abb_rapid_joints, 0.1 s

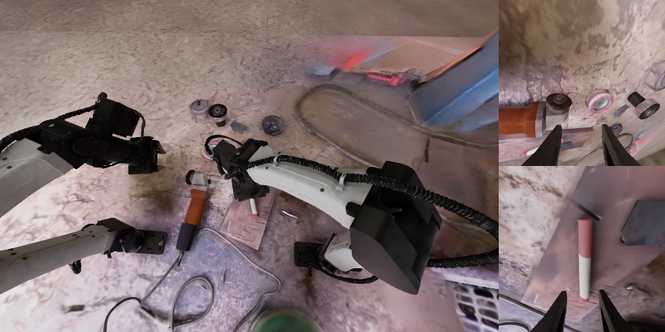R joints 55 100 69 -61 -1 40, 169 -61 76, -3 0 -100, 27 -96 0, 35. L joints -18 68 55 -58 1 -113, 241 228 152, 31 -12 -94, 95 11 30, 44. Camera 22 -81 626, 41 5 -91, 7 -100 -3
T_ROB_R: MoveAbsJ [55.2,99.6,69.2,-60.8,-1.4,39.6], vmax, fine, tool0;
T_ROB_R: g_MoveTo 35.3;
T_ROB_L: MoveAbsJ [-18.1,68.1,55.5,-57.9,0.9,-113.4], vmax, fine, tool0;
T_ROB_L: g_MoveTo 44.3;

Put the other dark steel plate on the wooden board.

T_ROB_R: MoveAbsJ [54.7,98.3,69.7,-62.1,0.0,39.5], vmax, fine, tool0;
T_ROB_R: g_MoveTo 36.4;
T_ROB_L: MoveAbsJ [-18.7,67.9,56.0,-57.9,0.2,-113.3], vmax, fine, tool0;
T_ROB_L: g_MoveTo 45.3;
